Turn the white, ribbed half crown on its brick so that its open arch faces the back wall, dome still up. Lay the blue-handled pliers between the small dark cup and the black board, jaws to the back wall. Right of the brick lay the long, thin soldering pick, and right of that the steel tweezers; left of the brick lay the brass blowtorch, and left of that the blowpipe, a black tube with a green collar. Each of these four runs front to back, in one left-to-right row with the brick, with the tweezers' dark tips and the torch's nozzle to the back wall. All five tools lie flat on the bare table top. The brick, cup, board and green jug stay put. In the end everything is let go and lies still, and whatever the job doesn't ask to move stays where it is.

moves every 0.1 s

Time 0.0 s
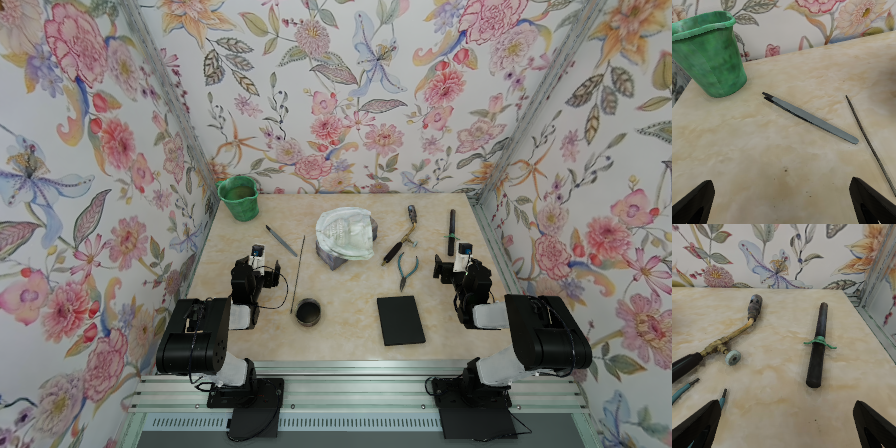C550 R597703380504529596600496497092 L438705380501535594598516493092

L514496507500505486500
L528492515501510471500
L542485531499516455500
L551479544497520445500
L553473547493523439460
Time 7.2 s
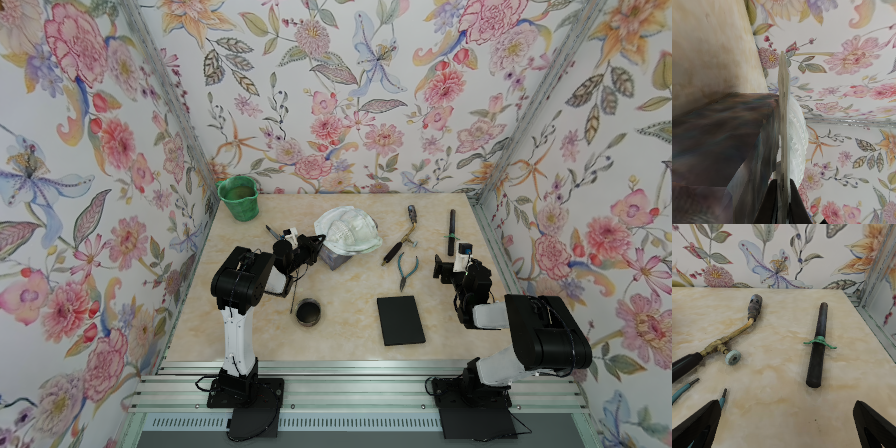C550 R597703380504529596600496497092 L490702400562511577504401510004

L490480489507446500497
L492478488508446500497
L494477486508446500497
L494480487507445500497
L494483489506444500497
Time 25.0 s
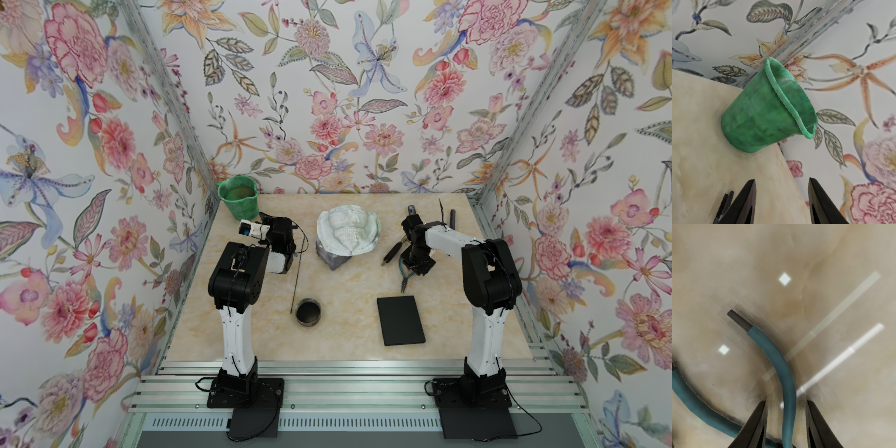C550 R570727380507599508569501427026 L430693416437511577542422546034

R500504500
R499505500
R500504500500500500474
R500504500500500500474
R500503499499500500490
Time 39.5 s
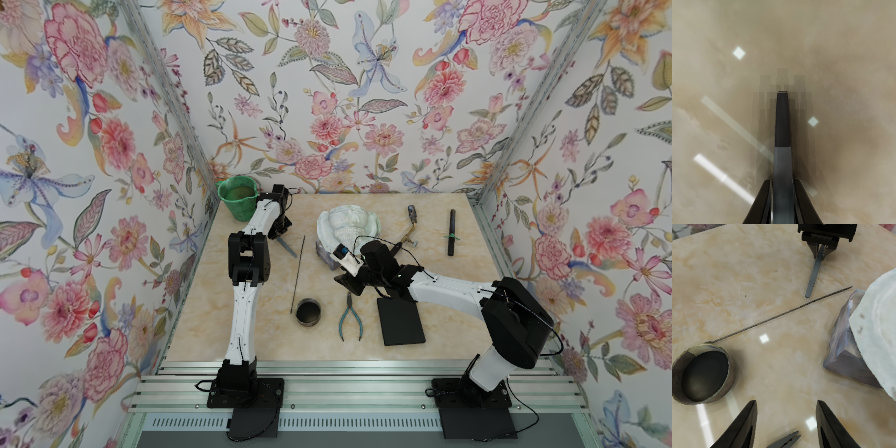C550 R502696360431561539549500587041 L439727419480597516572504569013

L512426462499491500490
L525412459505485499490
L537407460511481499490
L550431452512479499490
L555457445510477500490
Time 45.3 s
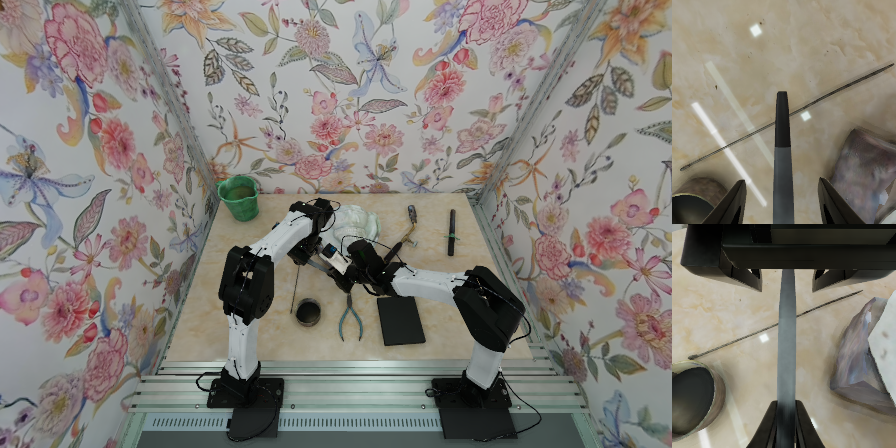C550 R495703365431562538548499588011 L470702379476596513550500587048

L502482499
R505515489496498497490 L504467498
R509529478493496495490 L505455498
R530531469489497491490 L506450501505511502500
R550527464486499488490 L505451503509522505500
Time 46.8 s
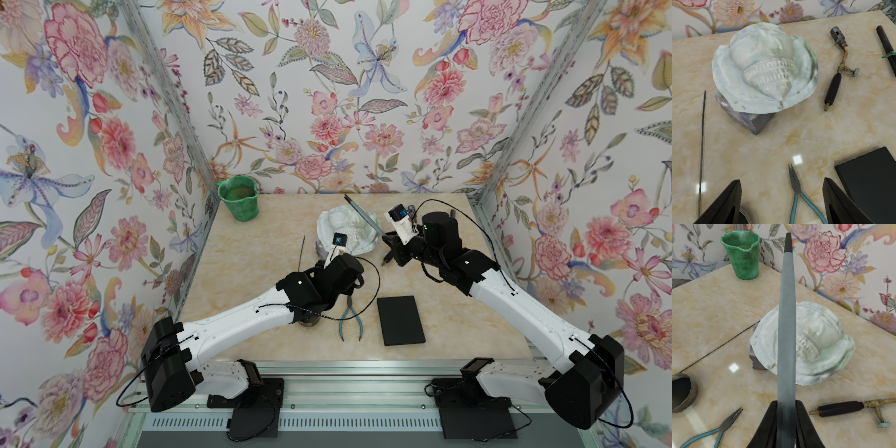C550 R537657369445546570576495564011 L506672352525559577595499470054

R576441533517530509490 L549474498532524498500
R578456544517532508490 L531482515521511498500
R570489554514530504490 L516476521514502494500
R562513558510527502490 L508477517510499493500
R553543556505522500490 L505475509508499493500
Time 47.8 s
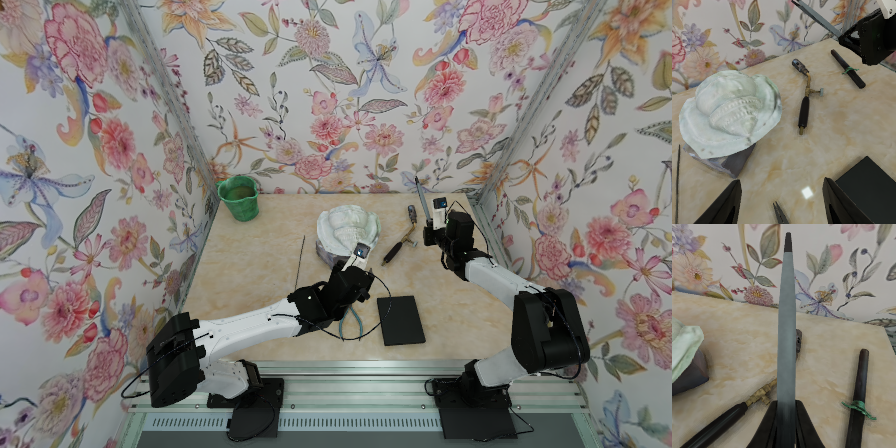C550 R579685402491542590599490514011 L517671353538543582589507455054

R530571502496510504490 L499489502502499497500
R528575494494510505490 L499490501
R523569485493508506490 L500492500
R518562481492507506490 L500494500
R513544481494506506490 L501496500
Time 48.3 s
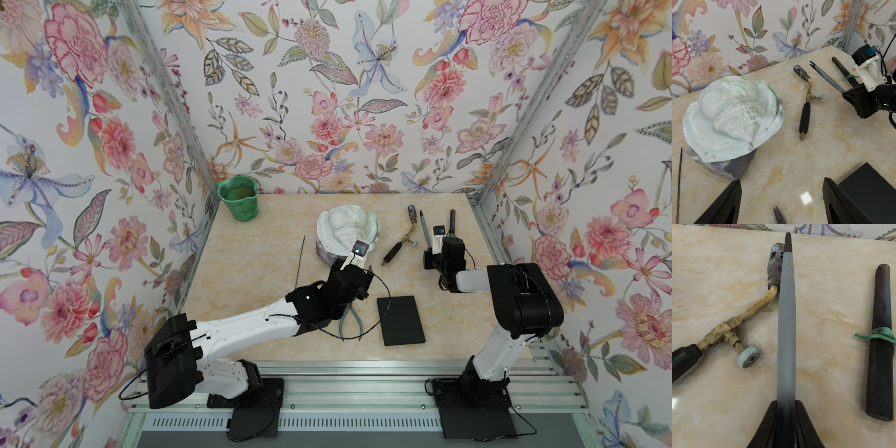C550 R587718396498557582600495506011 L517669354538541583589506456054

R509531485496505506490 L501498500
R506520488498504505490
R506516490498503504490
R506510492499502503490
R505505495
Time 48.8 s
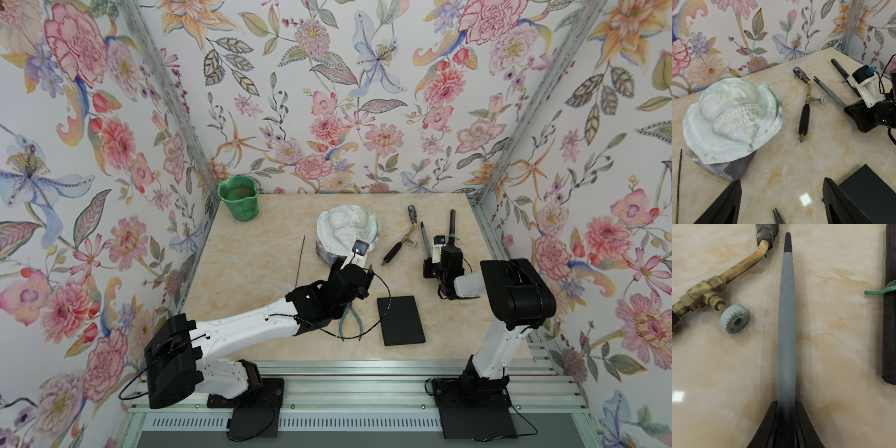C550 R588726392499561579600498502011 L517668354539540583589506456054

R505502497
R504501497
R504502497
R504503496
R503502497
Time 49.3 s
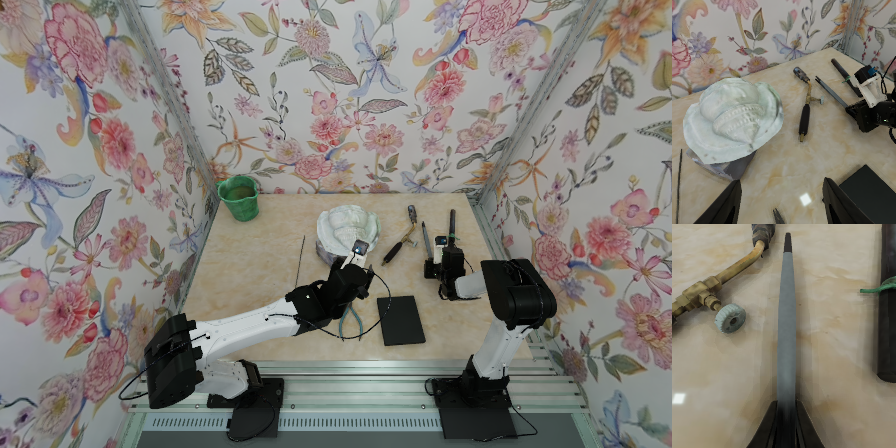C550 R589726391499561580600499502011 L517668354538540583589506456054

R501501498
R500500499
hold
hold
hold
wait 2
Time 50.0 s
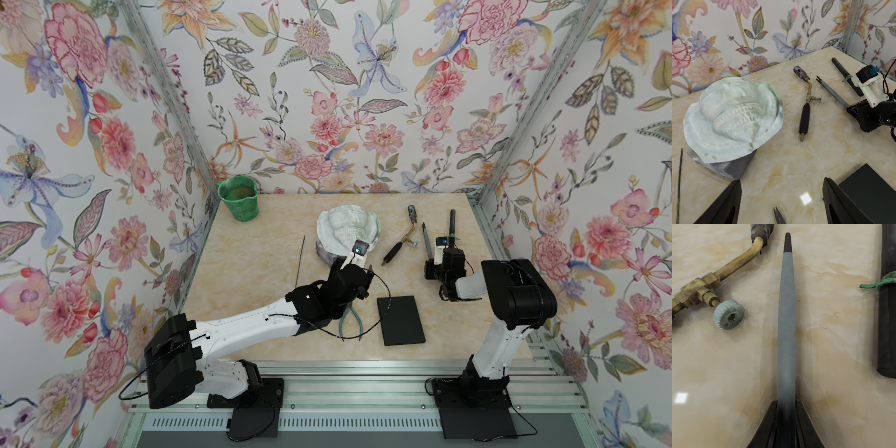C550 R589726391499561579600500502011 L517668354538541583589506456054

R500498500500500500525
R500498500500500500525
R499500486489502503520
R497502471479504506500
R491485488473509513500
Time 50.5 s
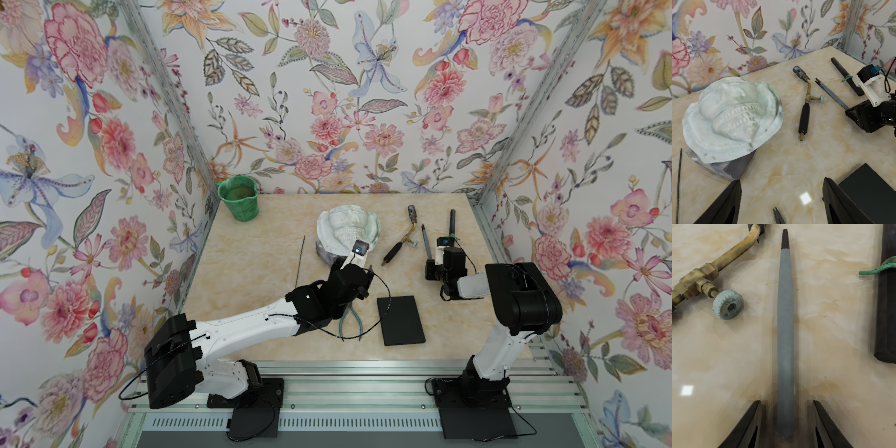C550 R589726388498565576600502500035 L517668354539541583589506455054

R485469511471513519500
R479465532469517523500
R476475532464519524500
R474504516455521524500
R472521501450522523500
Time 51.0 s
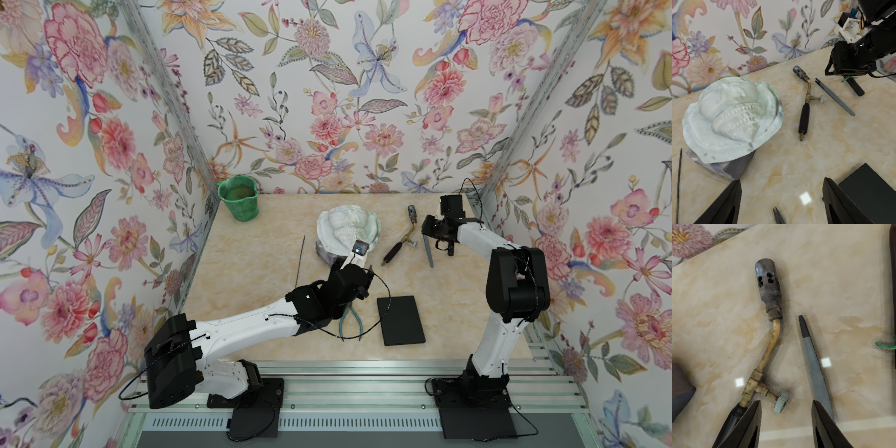C550 R583705413491581559592529475035 L517668354539541583589506455054

R471526488449524521500
R471522482452526519500
R475524488464520513500
R480527495475513509500
R486525489482506504500
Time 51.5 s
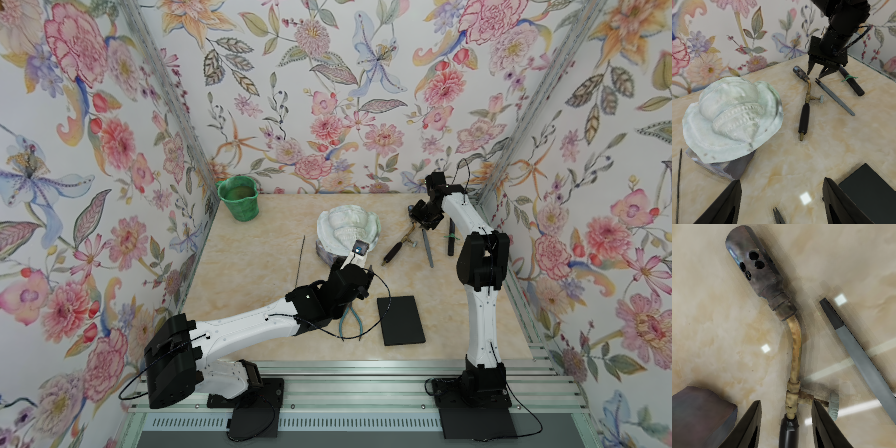C550 R576710422483593532576533443035 L517668354539541583589506455054

R491518485487502502500
R493510482490500500500
R493504485493499500500
R493504487494499500500
R493503488494499499500
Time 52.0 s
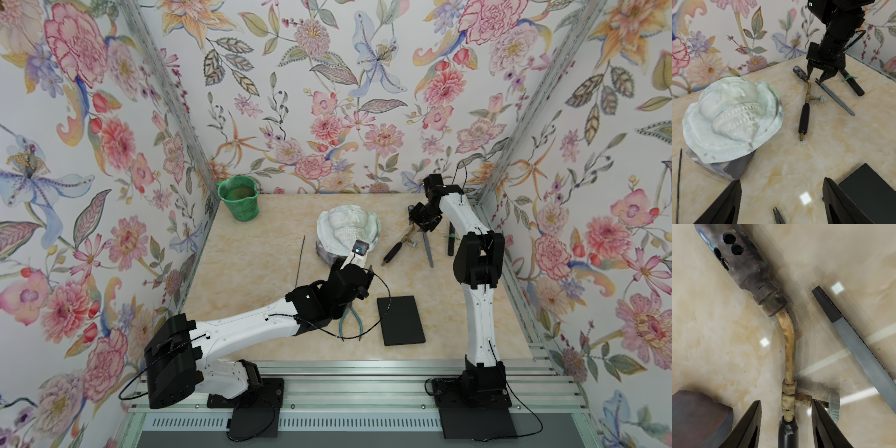C550 R575713420483595526574530440035 L517668354539541583589506455054

R494503490495499499500
R496502493496499499500
R499503497
R502504499
R502505500
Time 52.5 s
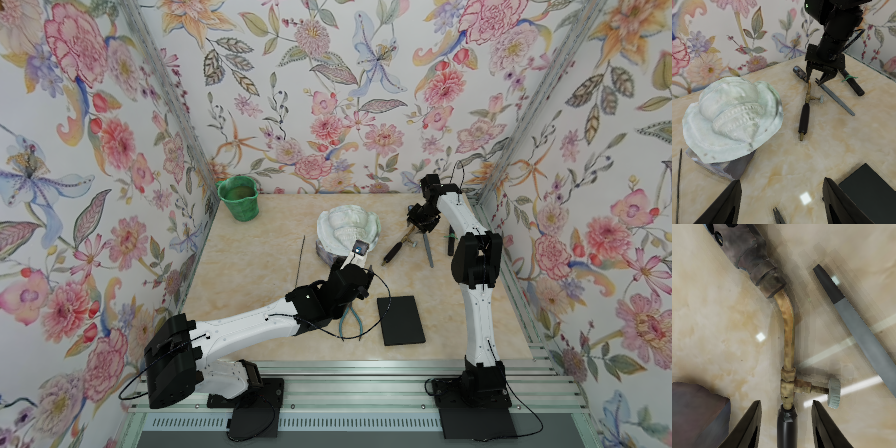C550 R573713418483596522575528439035 L517668354539541583589506455054

R502503500
R502500501
R501499501
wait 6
R501508507502500500500
R502516514502499501500
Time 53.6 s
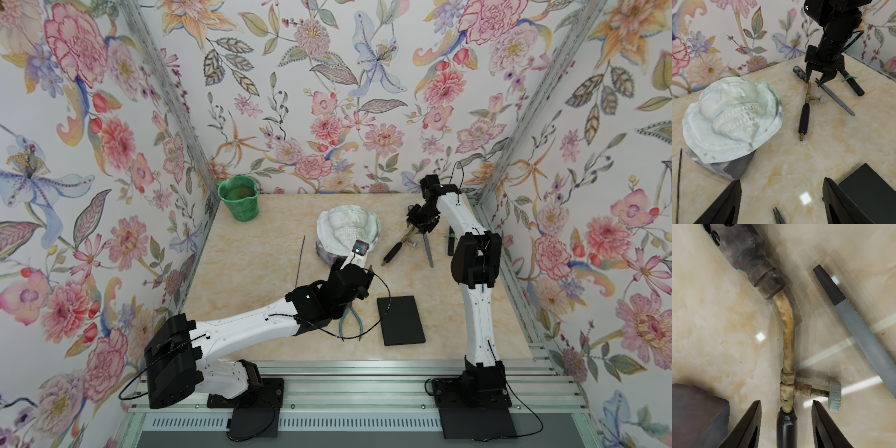C550 R573714419483596523575528440035 L517668354539541583589506455054

R502527516
R501535515
R502530510499499500500
R502519508
R502508508502499500492
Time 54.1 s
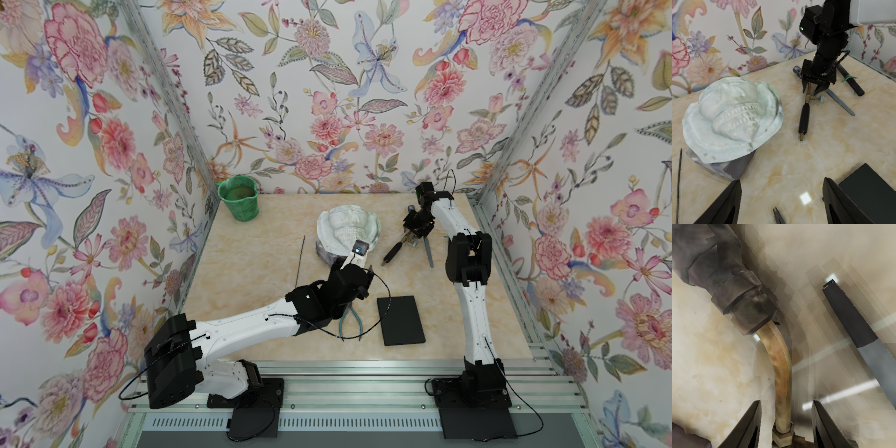C550 R573726422483596521575526439033 L517668354539541583589506455054

R503504507502499500492
R503503505502499500495
R503503504
R503503503
R503504501
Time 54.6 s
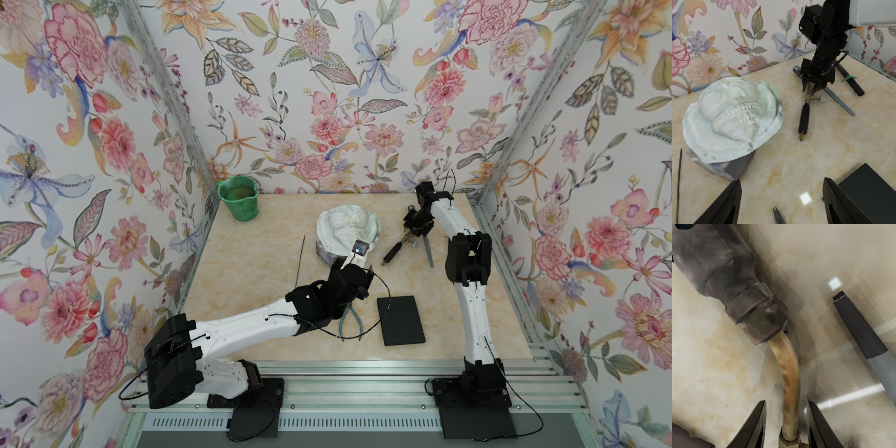C550 R573726423483596523575528440028 L517668354539541583589506455054

R503504500
R503504500
R503504499
R502504499
R501504498
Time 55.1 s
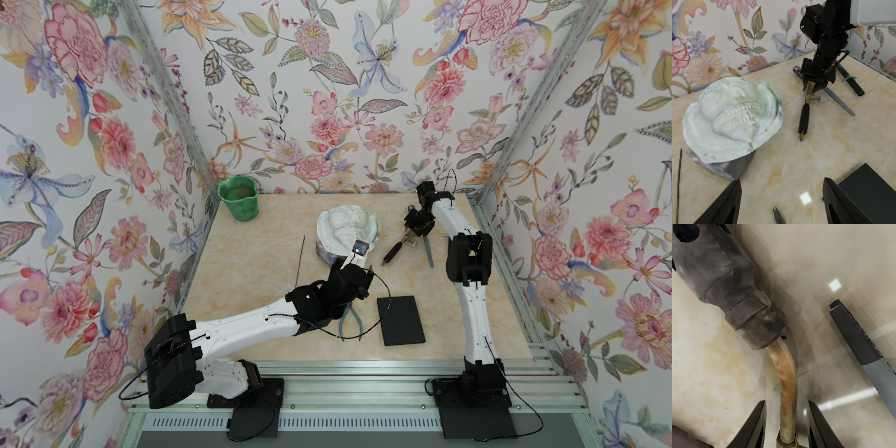C550 R574726424483596523575528440028 L517668354539541583589506455054

R499504498
R499503498
hold
hold
R499502499499500500473
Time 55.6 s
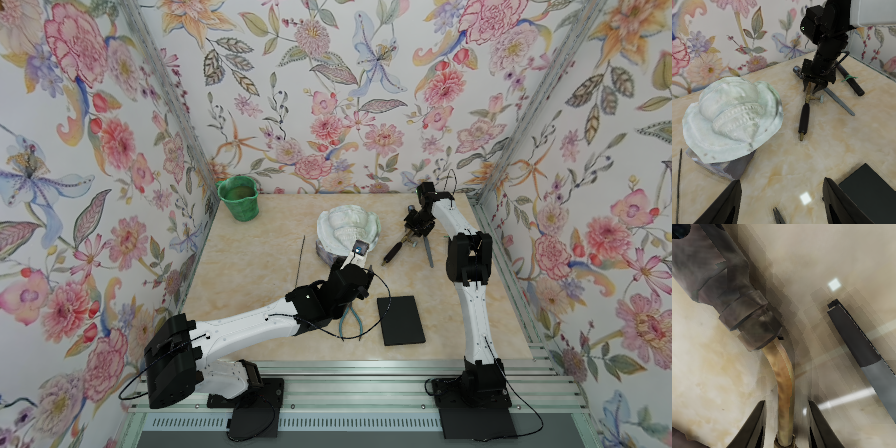C550 R574726423483596523575528440019 L517668354539541583589506455054

R499502499499500500473
R499500500499500500490
R500500499499500500491
R500499499499500500491
R500498499499500500491
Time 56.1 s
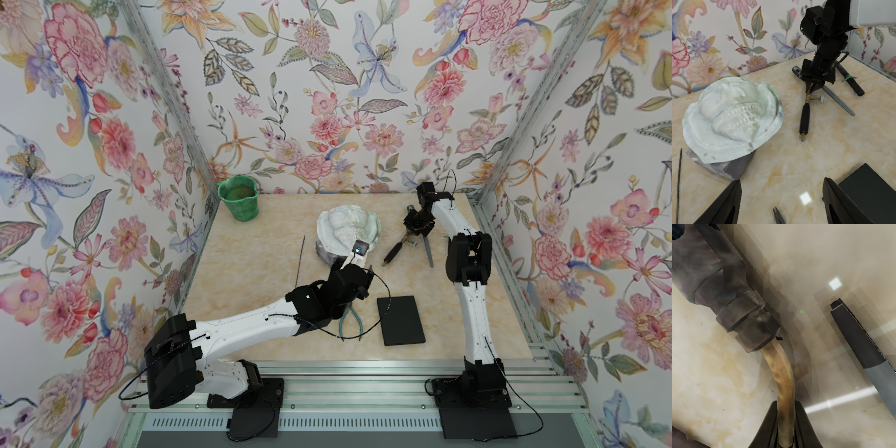C550 R573726423482596523575528440010 L517668354539541583589506455054

R500494497
R500491495
R499480490499501499491
R498469485499501498491
R489446473500500497491
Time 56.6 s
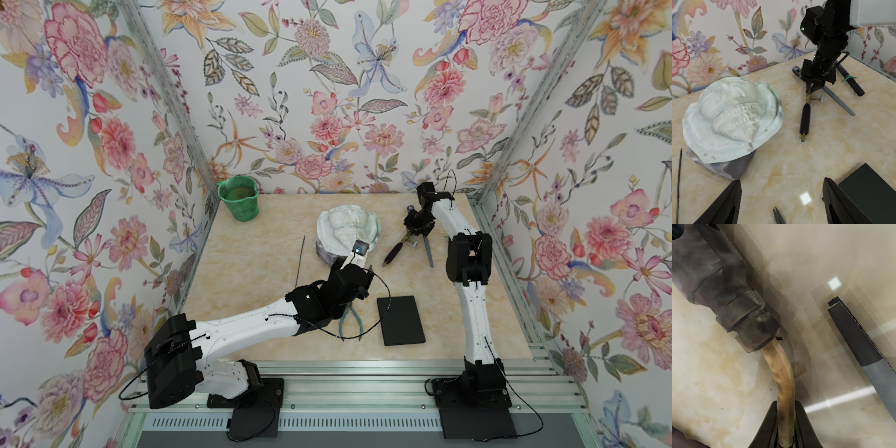C550 R574726422483596522576527440010 L517668354539541583589506455054

R482423463502499497491
R469404455505498497491
R459389456511497498491
R453384459516496498491
R455389458517496499491
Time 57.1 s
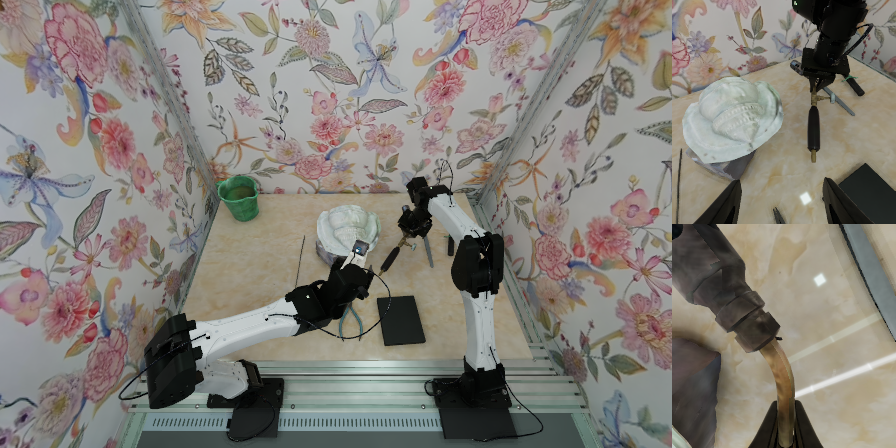C550 R564708405489598518581519444010 L517668354539541583589506455054

R456401455517496498491
R458411453515497498491
R453417455516497499491
R447417459518497501491
R449425466519497504491
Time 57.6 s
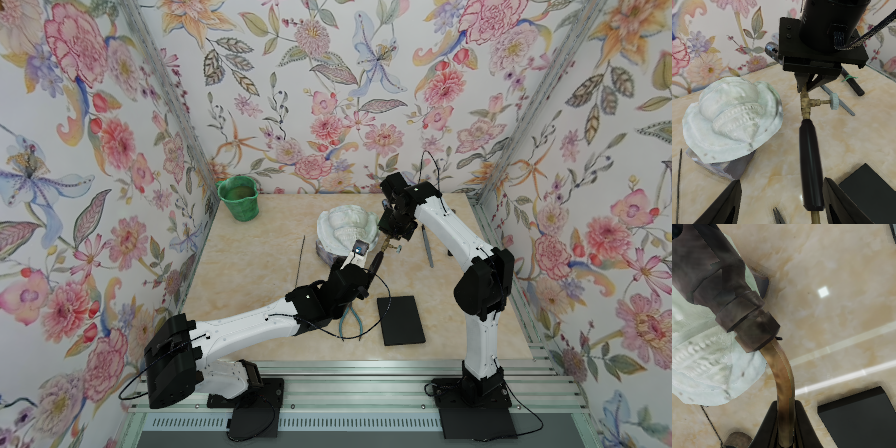C550 R543684388491596527588520457010 L517668354539541583589506455054

R453430472519497507491
R471442480517500507491
R485451486514502507491
R497455494513504507491
R502458499512504507491
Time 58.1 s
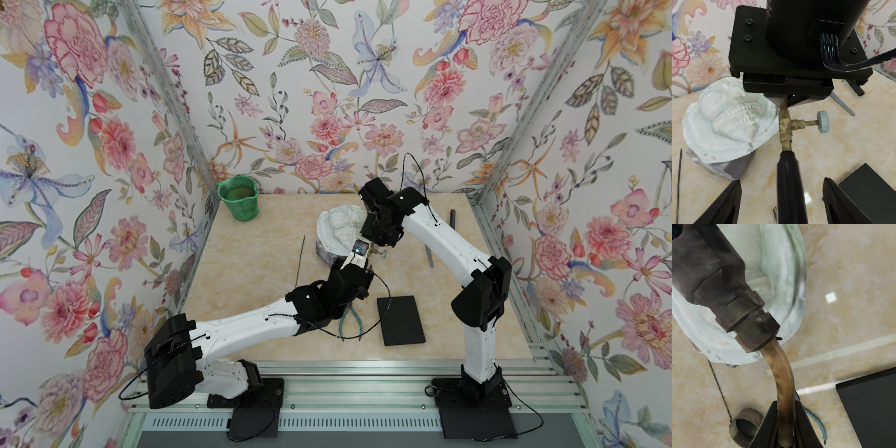C550 R529677378489594532591523464010 L517668354539541583589506455054

R503460500511504507491
R502460501511503507491
R502461501511503507491
R502460501511503507491
R502462501511503507491
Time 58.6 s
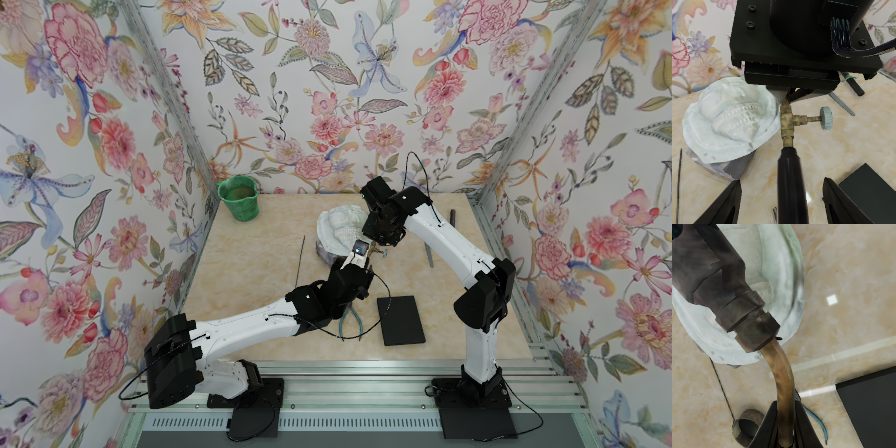C550 R530674378489593535590525463010 L517668354539541583589506455054

R500468501509502506491
R499479502507501504491
R497491503503500502491
R496499504
R496501503
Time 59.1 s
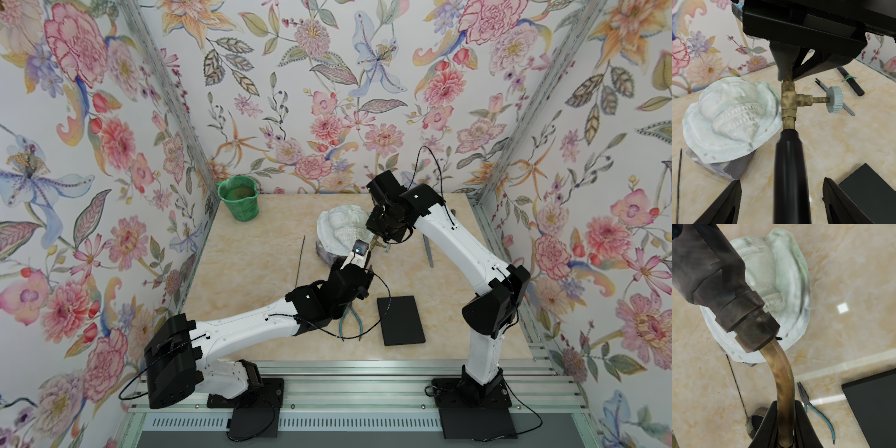C550 R531666378485590542588531464010 L517668354539541583589506455054

R496503502
R497505502
R497506501
R497505501
R498506501
R498505500
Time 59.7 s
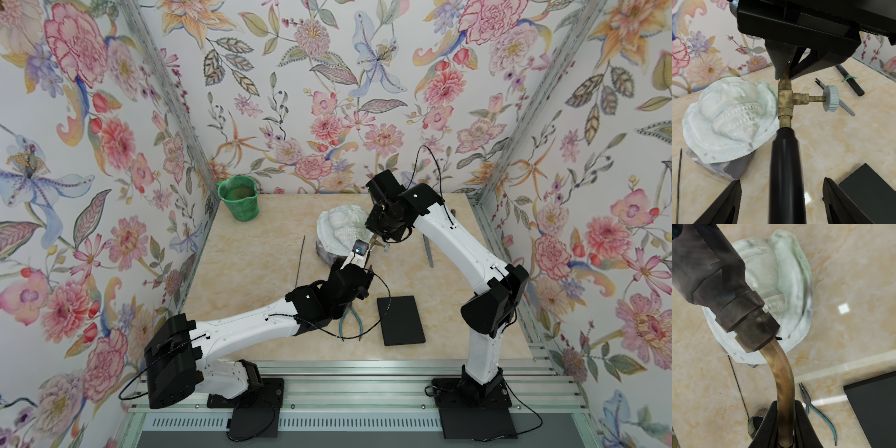C550 R530667379485590542588531464010 L517668354539541583589506455054

R499503499
hold
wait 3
L508502511502501499500
L515503522504502497500
L516510527503502498500
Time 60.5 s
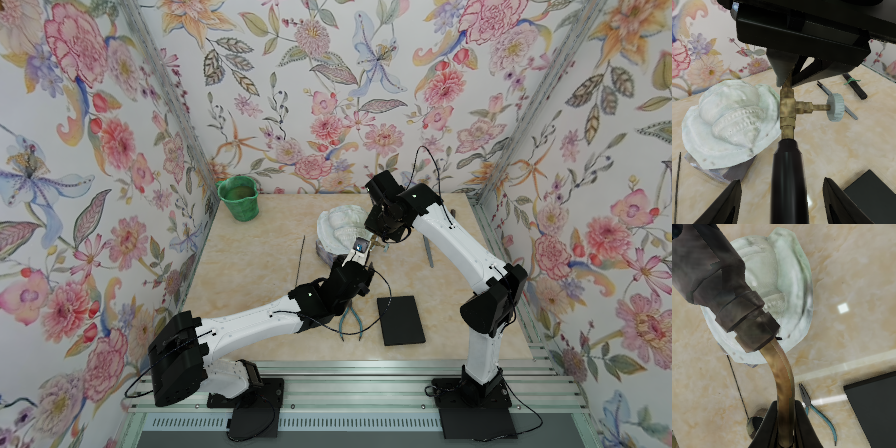C550 R530667379485590542588531464010 L518669357538540583590506456054

L514514526501501500500
L511507516501502499486
L509500509501502498486
L506500503501502499492
L505502501
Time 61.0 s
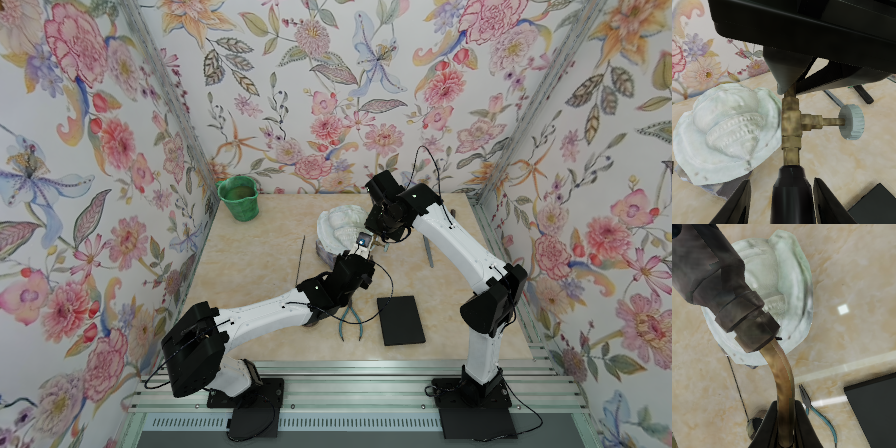C550 R530667379485589542588531464010 L520672363538539584590506456041

L505502501
L504503501
L504503501
L502503500
L501503500
